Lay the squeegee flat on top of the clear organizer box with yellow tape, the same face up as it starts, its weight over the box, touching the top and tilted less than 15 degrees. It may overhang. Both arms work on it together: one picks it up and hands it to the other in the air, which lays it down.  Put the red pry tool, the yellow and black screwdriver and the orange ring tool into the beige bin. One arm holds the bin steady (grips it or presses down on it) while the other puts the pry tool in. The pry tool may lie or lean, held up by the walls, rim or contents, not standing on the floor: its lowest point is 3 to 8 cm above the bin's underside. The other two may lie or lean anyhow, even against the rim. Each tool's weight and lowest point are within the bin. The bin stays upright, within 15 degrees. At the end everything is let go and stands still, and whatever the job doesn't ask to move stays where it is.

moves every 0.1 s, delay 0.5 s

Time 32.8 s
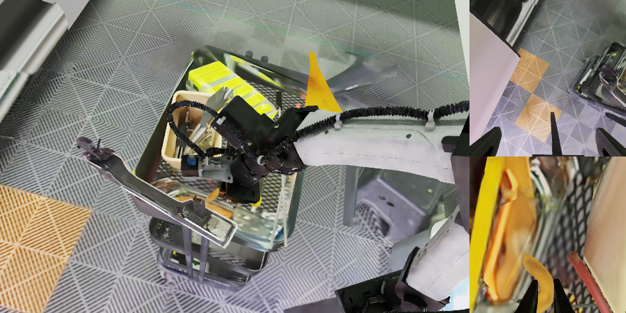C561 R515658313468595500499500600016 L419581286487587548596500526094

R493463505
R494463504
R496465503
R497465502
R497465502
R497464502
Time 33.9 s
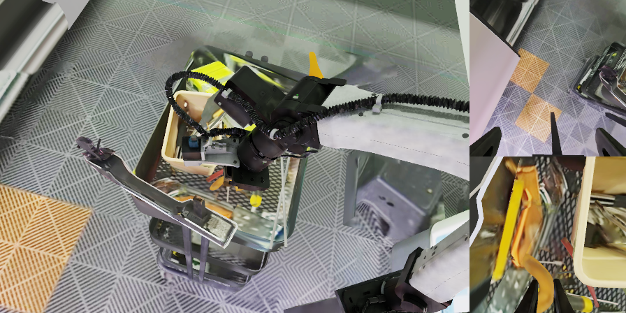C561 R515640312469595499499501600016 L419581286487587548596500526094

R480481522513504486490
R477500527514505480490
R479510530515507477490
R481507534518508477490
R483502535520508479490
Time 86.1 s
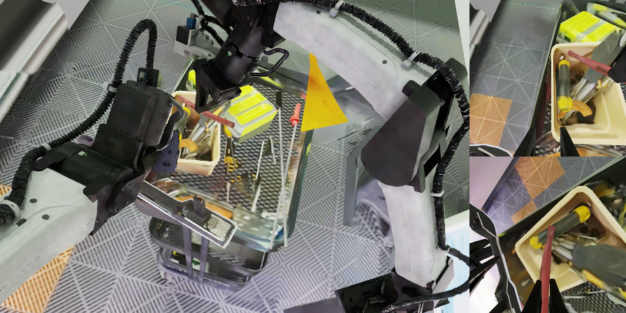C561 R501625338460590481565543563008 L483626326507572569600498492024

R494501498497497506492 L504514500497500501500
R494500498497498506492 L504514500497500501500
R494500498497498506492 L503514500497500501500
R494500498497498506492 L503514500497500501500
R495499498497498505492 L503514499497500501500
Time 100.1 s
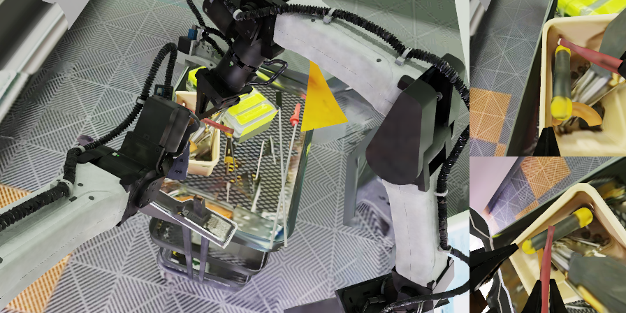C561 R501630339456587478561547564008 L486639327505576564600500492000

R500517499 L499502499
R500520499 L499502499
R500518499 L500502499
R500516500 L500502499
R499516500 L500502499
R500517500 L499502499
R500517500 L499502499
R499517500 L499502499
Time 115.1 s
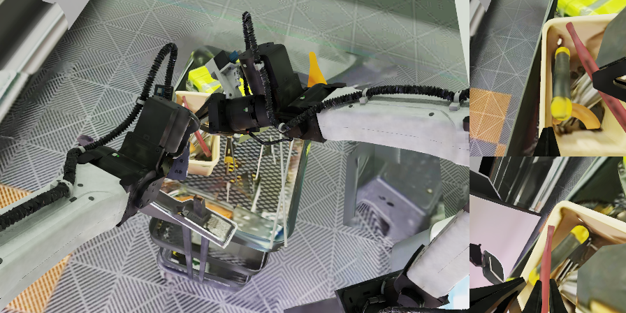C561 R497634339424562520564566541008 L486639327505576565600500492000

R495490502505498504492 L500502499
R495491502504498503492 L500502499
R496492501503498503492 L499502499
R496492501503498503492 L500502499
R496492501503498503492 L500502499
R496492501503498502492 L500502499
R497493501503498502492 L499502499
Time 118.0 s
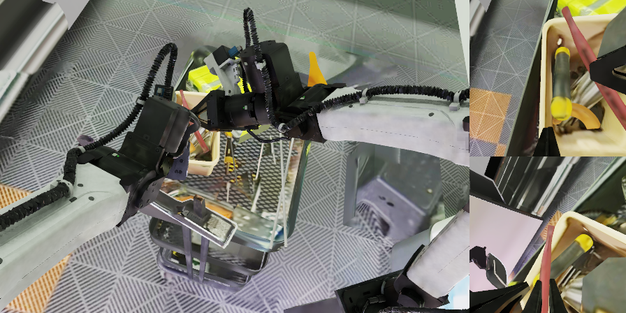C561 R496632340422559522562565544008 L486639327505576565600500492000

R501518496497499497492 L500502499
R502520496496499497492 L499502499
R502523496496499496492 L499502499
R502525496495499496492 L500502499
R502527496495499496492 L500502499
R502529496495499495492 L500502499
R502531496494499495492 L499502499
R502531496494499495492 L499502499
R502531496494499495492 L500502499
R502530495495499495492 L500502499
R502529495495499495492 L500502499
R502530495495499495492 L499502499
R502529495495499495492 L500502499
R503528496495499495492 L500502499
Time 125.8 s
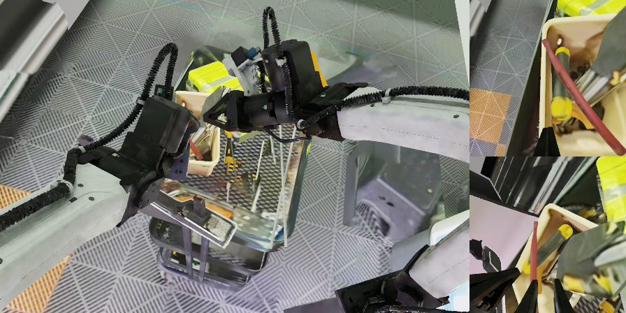C561 R505632340423561521563565542016 L486639327505576565600500492000

R502487493 L500502499
R502487493 L500502499
R501487495 L500502499
R500488497502498502500 L499502499
R499492499 L499502499
R499496500 L500502499
R499496500 L500502499
R499495500 L500502499
R499495501 L499502499
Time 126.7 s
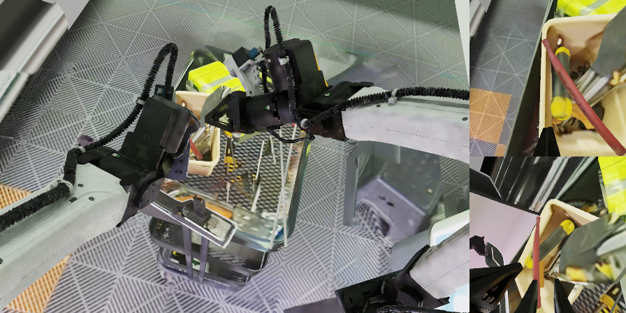C561 R505630339423561520563565543016 L486639327505576565600500492000

R498495500 L499502499
R498495501 L500502499
R498495501 L500502499
R498495501 L500502499
R498495501 L499502499
R498495501 L500502499
R498495501 L500502499
R499495497499500504500 L500502499498500500514
R500496493498500506500 L499502499498500500509
R501496490497500508483 L500490497498500500516
R500494491497500510483 L501478496499500499508
R499492493496501512500 L502467494498500499506
R498490494496501513500 L502456495
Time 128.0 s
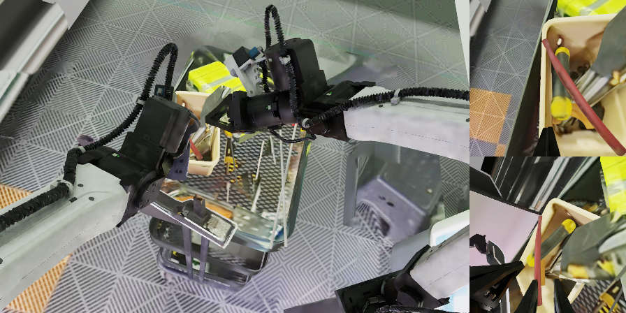C561 R506630338423561519562565543016 L486639327505576565600501492003

R498490496496502512500 L505451500500498496500
R498490497497502512500 L508447508502496493500
R497494500498502510500 L513449518502491490500
R497500502499502508500 L514456522499487488500
R497498505500502507500 L515470525495484487500
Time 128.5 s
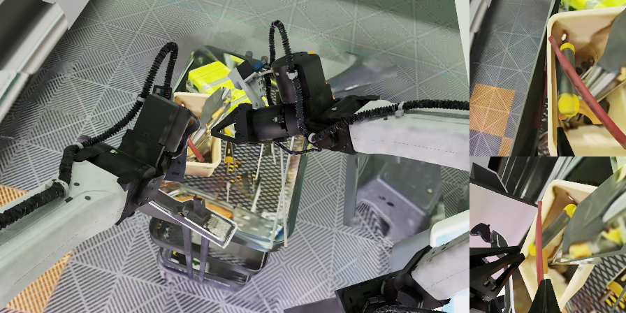C561 R507632332419557514557571540000 L484638323500581558600505493019

R497498507500502505500 L514484524490482487500
R497498507500502504500 L514491522488480487500
R498499507500502503500 L513489521488479486500
R498500506499502503500 L511487522488478486500
R499501506499502502500 L509488521488478486500
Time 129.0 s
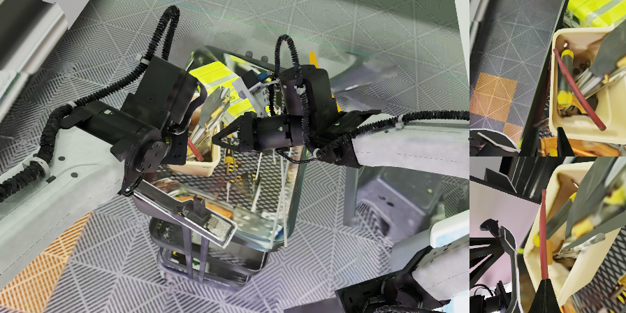C561 R508633329415552512552577538000 L485626326498584554600502501019

R499501506499502502500 L508491519488479487500
R499502506499502502500 L507495514489481488500
R499502506499502502500 L506495508491485490500
R499502506499502502500 L505497504495490492500
R500502505498502502500 L504498503498493494500
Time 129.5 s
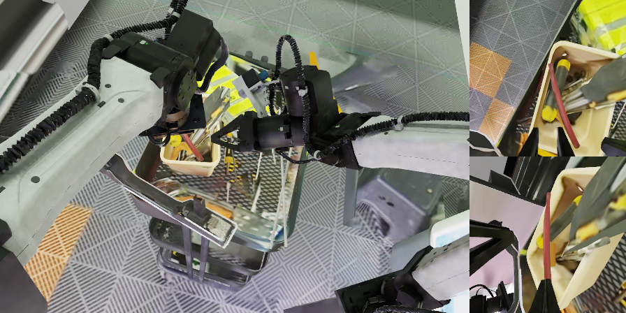C561 R507632329414549512550577539000 L489626334496593537597495523019

R500503505498502501500 L505499506501495494500
R500503504 L505500510503496494500
R499504503 L505503511503496495500
R499504503 L505502512504497495500
R499504503 L506498514505497495500
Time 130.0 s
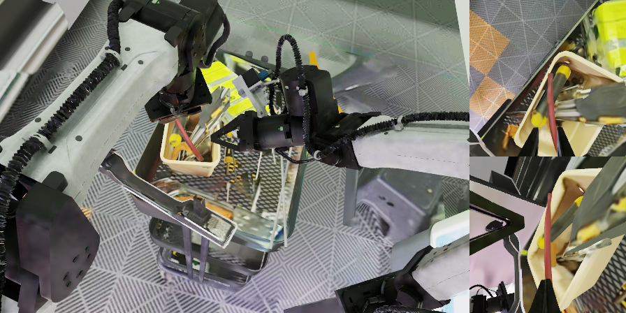C561 R507631329414549513550578539000 L490627337497597523591494541019

R499504503 L506496515505497494500
R499504503 L507494516506497494500
R499504503 L507494516506498494500
R499504503 L506494516506498494500
R500502502 L507494516506498494500
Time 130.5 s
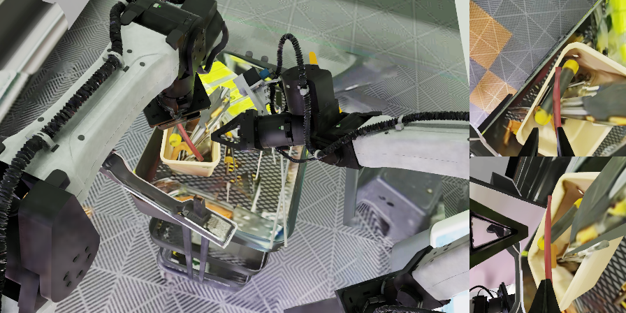C561 R507631330414548513549578539000 L490629335496598519590495543019

L506494516506498495500
R500499502 L506494516506498495500
L506494516506498495500
L507494516506498494500
L507494516506498494500
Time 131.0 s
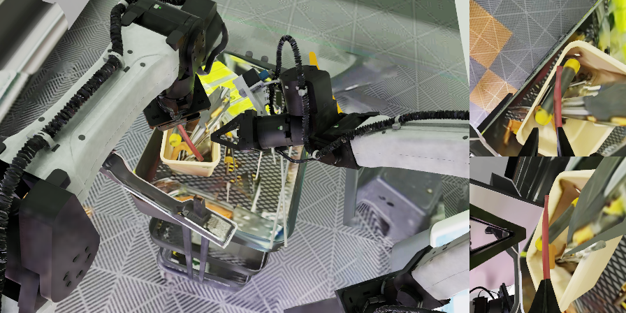C561 R507632330414549513550578537000 L490630335496598519590495543019

L507494516506498495500
L506494516506498495500
L506494516506498495500
L507494516506498494500
L507494516506498494500
L507494516506498495500
L506494516506498495500
L506494516506498495500
L506494516506498495500
L507494516506498494500
L507494516506498494500
L507494516506498494500
L506494516506498495500
L506494516506498495500
L506494515506498495500
L506493515506498495500
L506493515506498495500
L506493515506498496500
L506493515506498496500
R499501500 L506493515506498496500
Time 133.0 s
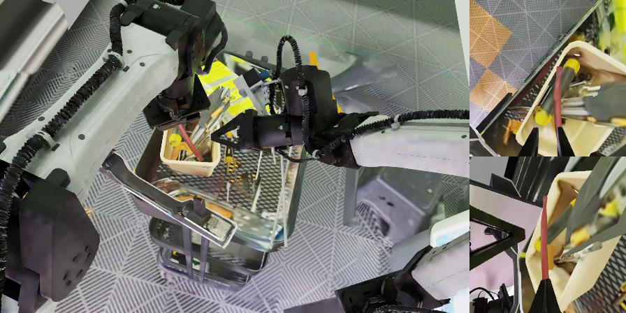C561 R507632330414549513550579537000 L490630335497598518590495543019

R499503500 L506492515506498496500
R500504500499500499500 L506492515507498495500
R500506499 L505492513506499496500
R500506499 L504493511505499497500
R500507499498500499500 L503494509504499497500
R500507499 L503494509504499497500
R501507499498500499500 L503494509504499497500
R501507499 L503494508504499497500
R501508498498501498500 L503494508504499497500
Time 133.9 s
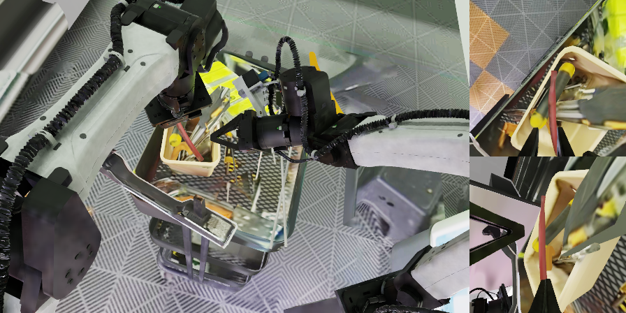C561 R507633331414549513550579536000 L491630337498598520589493544019

R502510498498501497500 L503494508504499497500
R502512498497501496500 L503494507503499498500
R503514498497501496500 L503495506503499498500
R503516497496501496500 L502494506503500498500
R503517497496501495500 L502495505503500498500
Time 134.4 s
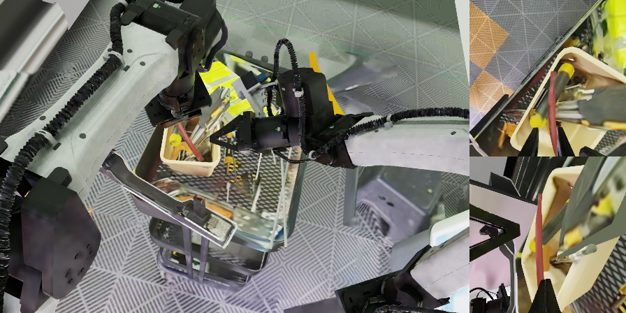C561 R507635331414549512550579536000 L491630337498598521589492544019

R504518497496501495500 L502495505503500498500
R505520496495502494500 L502495505503500498500
R506522496495502493500 L502495505503500498500
R506522496495502493500 L502496505
R507522496495502493500 L501496504
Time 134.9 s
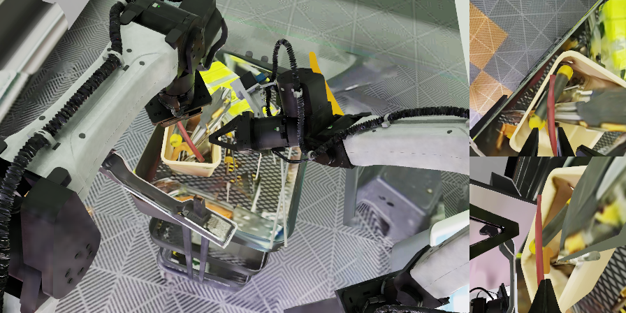C561 R506635331413548512549579536000 L491630337499598521589491545019

R500500500500500500500 L501496503
L501496502
L501496502
L501496501
R500502500 L501496502
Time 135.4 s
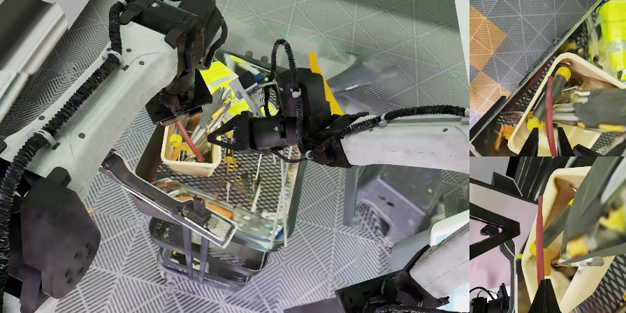C561 R506635331413547511548580537000 L491629338499597523589490545019

R500504500 L501496502
R501506500499500499500 L501496502
R501507499 L501496501
R501507499 L501496502
R502507499 L501496502
R502507499498501498500 L501496502
R502507499498501498500 L501496501
R502507499498501498500 L501496501
R502507499498501498500 L501496501
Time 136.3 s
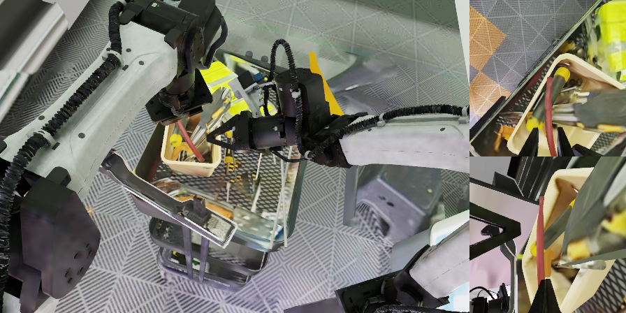C561 R505635331412547511547580537000 L491629338499597523589490545019

R502507499498501498500 L500497501
R502507499498501498500 L500497501
R502507499498501498500 L500497501
R502507499498501498500 L500497500
R502507499 L500497500
R502507499 L500497500
R502507499 L500496500
R502507499 L500496500
R502507499499500497500 L500496500
R503506499499500497500 L500496500
R503506498498500497500 L500496500
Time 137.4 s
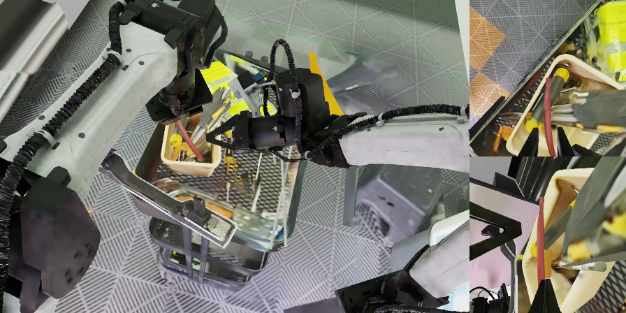C561 R505635331412546511547580537000 L491629339500597523589490545019

R503506498498500497500 L500496500
R503506498498500497500 L500496500
R503506498498500497500 L500496500
R503506498498501497500 L500496500
R503506498498501497500 L500496500
R503506498 L500495500
R503506498 L500495500
R503506498 L500495501
R503506498 L500495501
R503506498 L500494500
R503506498 L502494499500499501500
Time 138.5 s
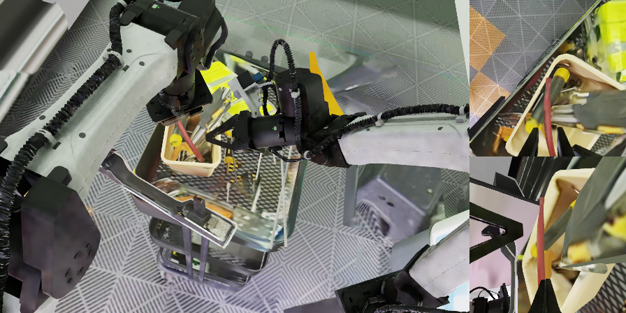C561 R505635332412546511547580537000 L491630339500597523589490545019

R503506498 L503494498498499502500
R502505498 L504497497497499503500
R502504498 L505505494495499504500
R502504498 L500500500500500500500
R502504498 L500500500
R502504498
R502504498 L502496500
R502504498 L503496500
R502504498 L503500499500500500500
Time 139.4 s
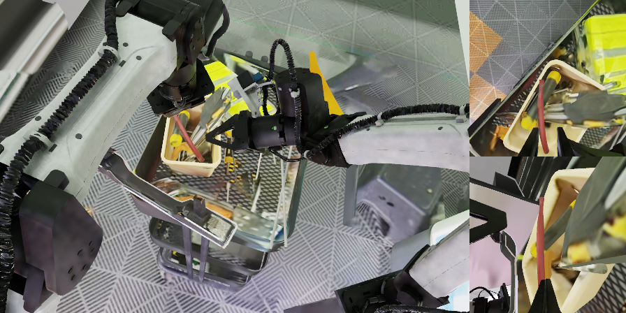C561 R505635332412546511547580537000 L492626340501597526588487546019

R502504498 L503504498499500501500
R502504498 L503507497498500501500
R502504498 L503510496497500501500
R502504498 L503511496497499502500
R502504498 L503513495496499502500
R502504498 L503516495496499502500
R502504498 L502518495495499502500
R502504498 L502517495495500502500
R502504498 L503513497497500502500
R502504498 L503513497497500502500
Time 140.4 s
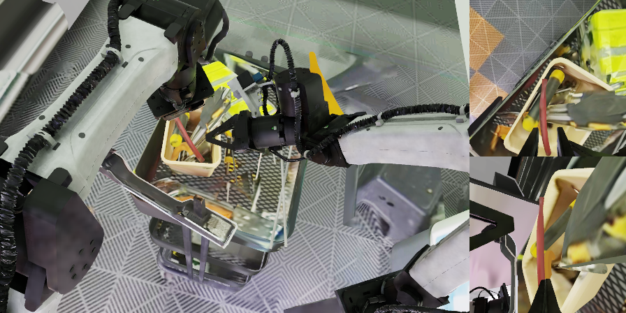C561 R505635332412547511547580537000 L492627340501597524588488546019

R502504499 L503513497497500502500
R502504498 L503512498497500502500
R502504498 L503512498497500502500
R502504498 L503511498497500502500
R502504498 L503509498
R502504499 L503507498
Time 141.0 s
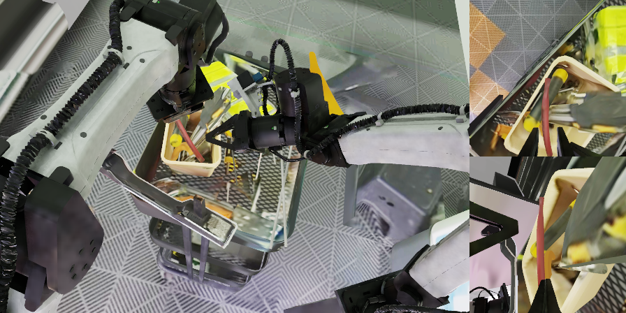C561 R505635332412547511547580537000 L492629339500597523587489548019

R502504498 L503506498
R502504498 L503506498
R502504498 L503506498
R502504499 L503506498
R502504498 L503506498
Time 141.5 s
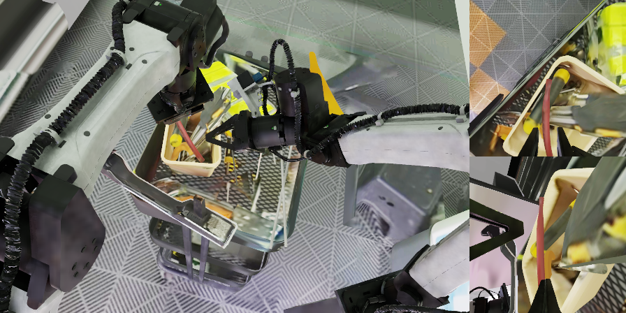C561 R505635332412547511547580537000 L492630339499598522587490548019

R502504498 L503506498
R502504498 L503506498
R502504498 L502505498
R502504498
R502504498 L499498500
R502504498 L499497501
R502504498 L499497501
R502504499 L498497501
R502504498 L498498500
R502504498 L498499499
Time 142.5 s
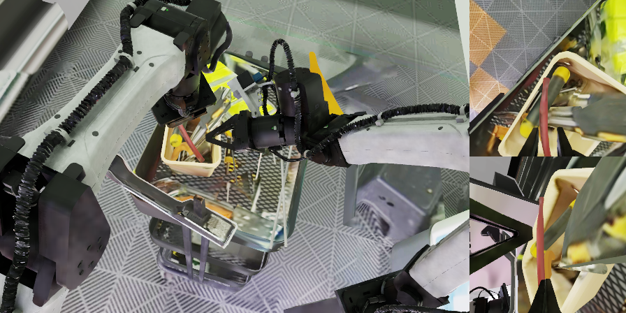C561 R505635332412547511547580537000 L493632339499598520587491548019

R502504498 L498499499
R502504498 L498499499
R502504499 L498499499
R502504498 L498499499
R502504498 L498499499
R502504499 L498499499
R502504498 L498499499
R502504498 L498499500
R502504498 L498499500
R502504498 L498499500
R502504498
R502504498
R502504498
R502504498
R502504498
R502504498
R502504498
R502504498
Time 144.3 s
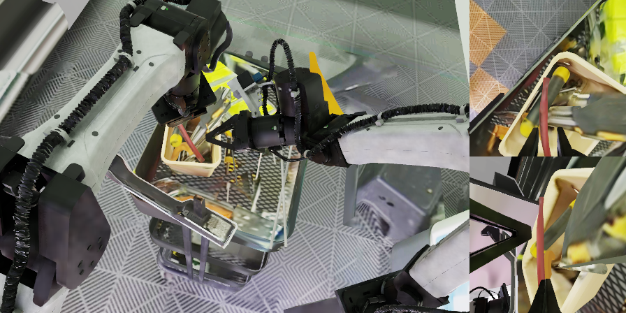C561 R505635332412547510547580537000 L493632339499598520587491548019

R502504498 L499504499
R502504498 L499506499499500500500
R502504498 L498510499498501500500
R502504499 L498512498497501501500
R502504498 L499514498497501501500
R502504498 L500516498497501501500
R502504498 L500515498497501501500
R502504498 L500515498497501501500
R502504498 L500513498
R502504498 L500511498
R502504499 L500509499
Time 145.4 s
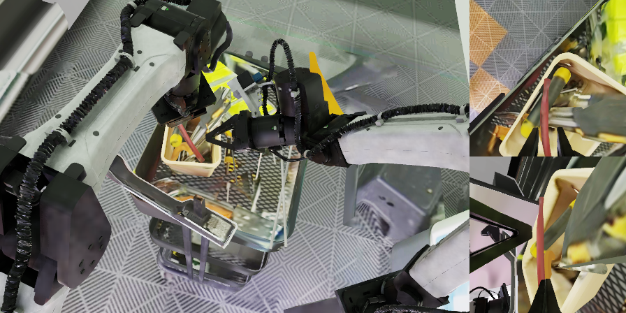C561 R505635332412547510547580537000 L493632339498598520587492548019

R502504498 L500508499
R502504498 L500508499
R502504498 L500508499
R502504498 L500508499
R502504498 L500508498
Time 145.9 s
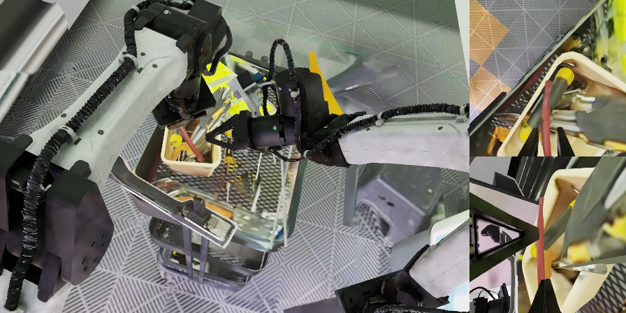C561 R505635332412547510547580537000 L492634339497598518587493548019

R502504499 L500506499
R502504498 L500503500
R502504498 L501500502
R502504498 L501500502
R502504498 L502500502
R502504498 L502500502
R502504498 L502500502
R502504498 L501500502
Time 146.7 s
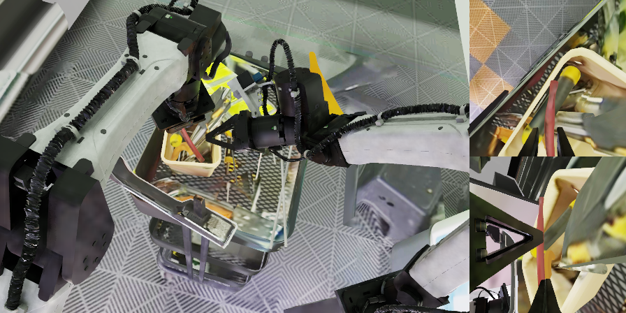C561 R505635332412547510547580537000 L492637338496599516587495548019

R502504498 L501500502
R502504499 L501500502
R502504498 L502500502
R502504498 L502500502
R502504498 L502500502
R502504498 L501500502
R502504498 L501500502
R502504498 L501500502
R502504499 L502500502
R502504499 L502502502
R502504498 L501504501500501500500
R502504498 L501506501
R502504498 L501507502499501500500
R502504499 L501506502
R502504498 L501505501
R502504498 L502503501
R502504498 L502503501
R502504498 L502503501
R502504498 L502503501
R502504498 L502503501
